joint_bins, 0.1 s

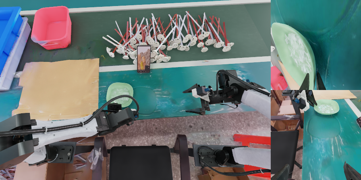R joints 4 89 47 -43 -59 -82, 244 -240 116, 0 86 -51, 100 -1 -1, 89. L joints -67 106 56 -21 -34 32, 234 101 32, 63 -2 -77, -77 5 -63, 11. Camera 48 0 730, 37 1 -93, 2 -100 0

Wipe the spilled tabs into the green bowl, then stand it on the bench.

128 128 128 128 128 128 249 128 128 128 128 128 128 72
